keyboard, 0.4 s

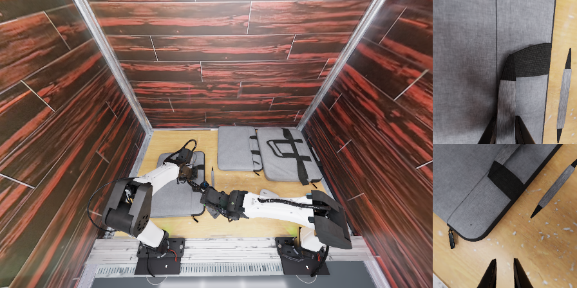R -19 706 210, -33 88 35, 73 0 68, 21. L -137 752 371, 18 94 28, 98 -21 5, 18. Camera 801, 0 78 63, 100 1 0

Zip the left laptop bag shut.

R> d31 f1 w51 k1 e6 z7 L> a29 f1 w1 x18
